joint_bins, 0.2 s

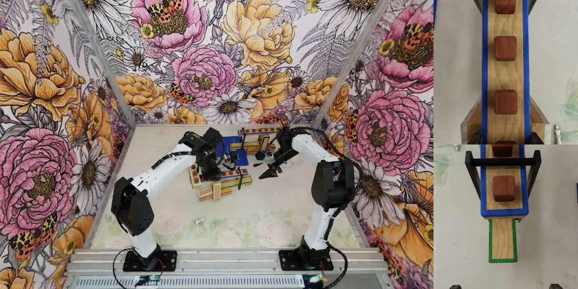R joints 7 112 91 -76 -46 -100, 331 -145 131, -17 70 -70, 97 23 -1, 64. L joints -37 100 94 -68 12 36, 282 47 177, 8 -33 -94, -97 -26 1, 31. Camera -124 54 866, 64 -1 -77, -1 -100 1

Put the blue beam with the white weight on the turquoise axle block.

128 129 129 128 128 128 176 132 121 116 139 136 130 0
